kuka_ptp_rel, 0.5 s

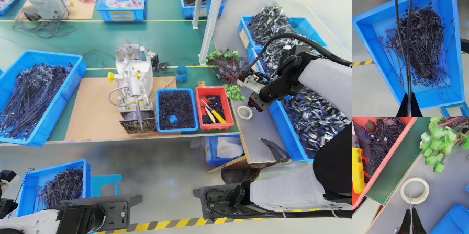R joints -23 98 71 -52 -6 -58, 329 -347 102, 24 3 -97, 57 -81 12, 1. L joints 83 112 55 -32 4 91, 50 537 -37, 7 2 -100, -15 -99 -3, 2. Camera 59 -7 565, 45 -8 -89, -9 -100 4

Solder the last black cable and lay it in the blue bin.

R: PTP_REL {A1 -1.76, A2 7.74, A3 -1.72, A4 6.62, A5 -0.63, A6 1.84}
R: GRIP(0.0)
L: PTP_REL {A1 4.37, A2 14.48, A3 2.80, A4 11.43, A5 -0.21, A6 -5.14}
L: GRIP(0.0)
